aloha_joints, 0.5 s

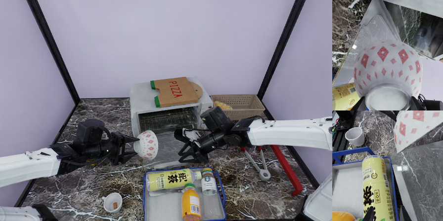R joints 48 95 59 -13 -35 -23, 215 -34 126, -5 79 -61, 99 -6 -16, 29. L joints -37 69 33 6 18 -100, 257 141 141, 46 -74 -50, 56 -19 81, 52. Camera -159 22 684, 75 0 -66, -2 -100 -2
[-0.649, 1.211, 0.569, 0.100, 0.309, -1.748, 0.54, 0.840, 1.652, 1.023, -0.230, -0.619, -0.401, 0.30]

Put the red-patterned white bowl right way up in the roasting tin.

[-0.662, 1.398, 0.396, 0.811, 0.475, -1.785, 0.11, 0.777, 1.598, 0.689, 0.512, -0.849, -0.095, 0.30]
